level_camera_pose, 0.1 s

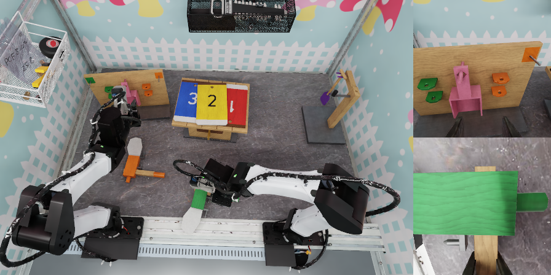R 36 874 256, -24 96 10, 23 -5 97, 17. L -272 713 534, 0 25 97, 100 0 0, 37. Camera 922, 0 87 48, 100 0 0
R509719314476596510523495597017 L432678384500525597600500500037

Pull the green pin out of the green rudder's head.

R507708316467592522518483597000 L438677377516531594598502483038
